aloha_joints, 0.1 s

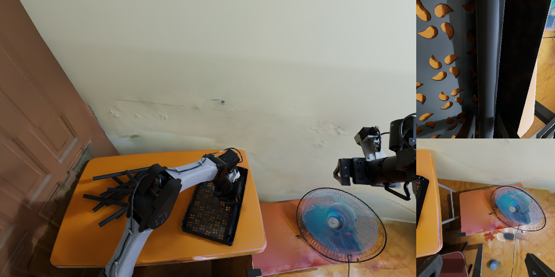R joints -12 77 100 -83 -5 -11, 283 -353 310, 49 -1 -87, 0 -100 1, 92. L joints -39 129 99 -46 27 -30, 328 -49 23, -12 -47 -88, -19 -85 48, 25. Camera -85 34 819, 68 4 -73, 6 -100 0
[-0.678, 2.259, 1.733, -0.801, 0.465, -0.516, 0.28, -0.218, 1.345, 1.743, -1.452, -0.088, -0.194, 1.00]

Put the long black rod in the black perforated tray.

[-0.678, 2.250, 1.743, -0.811, 0.460, -0.514, 0.34, -0.218, 1.345, 1.743, -1.452, -0.088, -0.194, 1.00]
